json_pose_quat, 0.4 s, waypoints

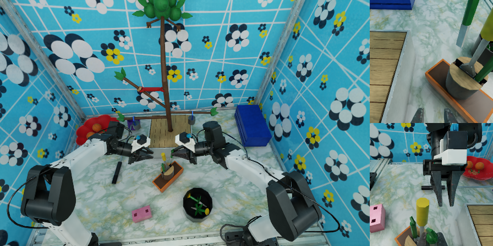R 299 -21 228, 7 96 -27, 100 -7 4, 8. L 339 87 157, -1 -87 -50, -100 1 1, 19. Camera -65 -43 839, 65 -4 -76, -7 -100 -1
{"right": {"position": [0.299, -0.021, 0.228], "rotation": [0.400, -0.573, -0.554, -0.452], "gripper": 0.008}, "left": {"position": [0.339, 0.087, 0.157], "rotation": [0.357, 0.611, -0.614, 0.350], "gripper": 0.019}}

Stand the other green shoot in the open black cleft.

{"right": {"position": [0.298, -0.014, 0.215], "rotation": [0.406, -0.578, -0.562, -0.430], "gripper": 0.000}}
